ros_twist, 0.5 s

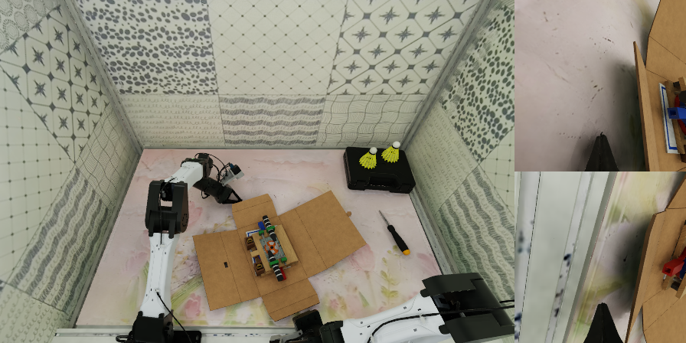R 54 -70 30, 50 18 -85, 79 31 53, 0. L 466 125 17, -10 -80 -60, -76 -33 56, 0. Camera -109 49 882, 64 1 -77, 0 -100 0

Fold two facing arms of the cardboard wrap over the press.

right_twist: {linear: {x: 0.000, y: 0.001, z: 0.000}, angular: {x: 0.00, y: 0.00, z: 0.00}}
right_gripper: {position: 0.000}
left_twist: {linear: {x: 0.000, y: 0.001, z: 0.000}, angular: {x: 0.00, y: 0.00, z: 0.00}}
left_gripper: {position: 0.000}
